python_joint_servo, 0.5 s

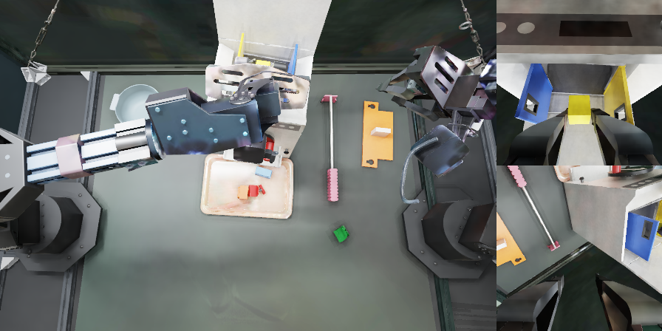R joints -33 -32 24 -11 63 -99, 212 -223 278, 37 41 -83, 26 81 52, 35. L joints 13 22 -22 46 76 106, 269 -16 260, 71 -9 -70, 14 99 0, 23. Camera -5 0 703, 22 2 -98, 1 -100 -1
right.servo_j([-0.580, -0.567, 0.423, -0.189, 1.101, -1.730])
right.gripper.move(0.035)
left.servo_j([0.230, 0.376, -0.389, 0.799, 1.324, 1.852])
left.gripper.move(0.023)

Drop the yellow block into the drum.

right.gripper.move(0.036)
left.servo_j([0.230, 0.373, -0.394, 0.798, 1.329, 1.859])
left.gripper.move(0.036)
